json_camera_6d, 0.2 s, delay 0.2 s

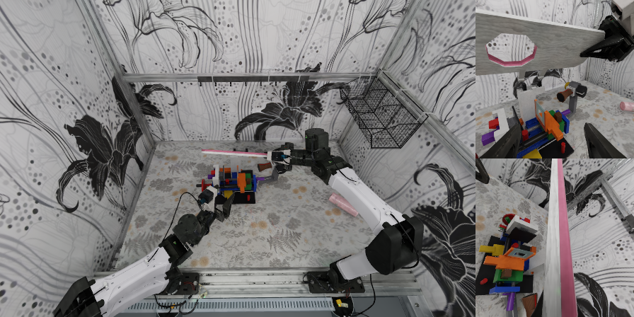R 114 -12 757, -86 -7 50, 7 -100 -3, 14. L -51 123 726, 52 -69 50, 85 40 -34, 64. Camera 895, -1 -64 -77
{"right": {"position": [0.114, -0.012, 0.757], "rotation": [-0.505, -0.007, -0.863, 0.068, -0.997, -0.032], "gripper": 0.014}, "left": {"position": [-0.051, 0.123, 0.726], "rotation": [-0.038, -0.601, -0.798, 0.851, 0.399, -0.341], "gripper": 0.064}}

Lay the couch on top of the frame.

{"right": {"position": [0.095, -0.028, 0.794], "rotation": [-0.490, 0.236, -0.839, -0.016, -0.965, -0.263], "gripper": 0.000}, "left": {"position": [-0.051, 0.123, 0.727], "rotation": [-0.041, -0.601, -0.798, 0.851, 0.398, -0.343], "gripper": 0.065}}
